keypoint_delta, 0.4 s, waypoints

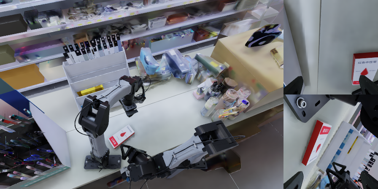R -85 782 198, -65 40 65, -54 -84 -1, 92. L -108 791 428, -18 98 -5, 49 5 -87, 91. Camera 886, -2 83 56, 100 2 0

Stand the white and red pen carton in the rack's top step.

R500500500503504500498496500 L502541409512492480476501467
